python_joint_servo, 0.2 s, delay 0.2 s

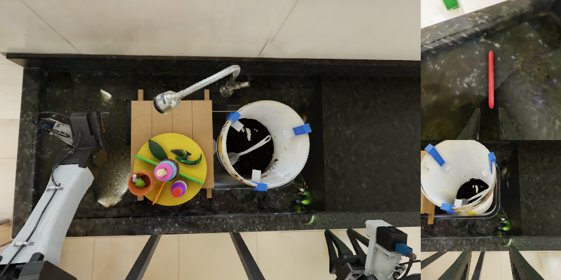R joints -25 68 62 -52 -14 -21, 287 -321 260, 57 0 -82, 0 -100 0, 50. L joints 3 143 101 -23 -38 -53, 534 360 34, 30 64 -71, 90 -43 -1, 25. Camera 459 -10 692, 8 -7 -99, -1 -100 6
right.servo_j([-0.444, 1.190, 1.082, -0.904, -0.247, -0.368])
right.gripper.move(0.050)
left.servo_j([0.048, 2.503, 1.764, -0.400, -0.671, -0.919])
left.gripper.move(0.025)

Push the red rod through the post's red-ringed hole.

left.servo_j([0.070, 2.551, 1.800, -0.373, -0.655, -0.888])
